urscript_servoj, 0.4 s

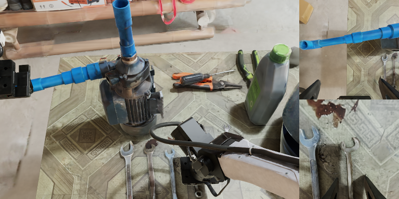R joints 33 70 29 -36 9 32, 189 -137 16, 28 0 -96, 0 -100 0, 40. L joints 13 78 98 -85 7 11, 273 274 296, 43 -2 -90, 1 -100 3, 92. Camera -135 6 774, 61 -4 -79, -6 -100 0
servoj([0.5711, 1.2170, 0.5014, -0.6251, 0.1577, 0.5595]) # right
rq_move(143) # right
servoj([0.2303, 1.3613, 1.7059, -1.4878, 0.1261, 0.1898]) # left
rq_move(0) # left

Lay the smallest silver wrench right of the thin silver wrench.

servoj([0.4886, 1.1525, 0.7441, -0.8977, 0.1443, 0.5203]) # right
rq_move(140) # right
